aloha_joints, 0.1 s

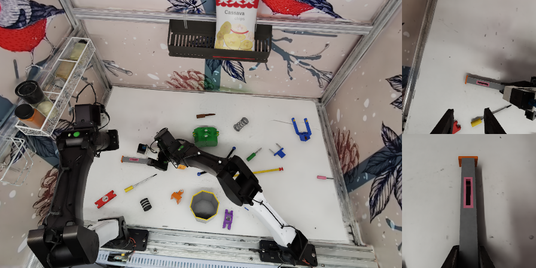R joints 56 150 120 -18 -23 -26, 315 256 16, 2 72 -69, 100 -2 1, 18. L joints 11 70 69 -59 0 0, 290 363 224, 48 12 -87, 21 -98 -2, 31. Camera -92 14 935, 53 3 -85, 8 -100 1
[0.201, 1.213, 1.209, -1.033, -0.006, -0.006, 0.34, 0.971, 2.616, 2.094, -0.319, -0.408, -0.447, 0.20]

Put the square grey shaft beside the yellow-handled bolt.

[0.201, 1.213, 1.209, -1.033, -0.006, -0.006, 0.35, 0.971, 2.616, 2.092, -0.313, -0.408, -0.447, 0.37]
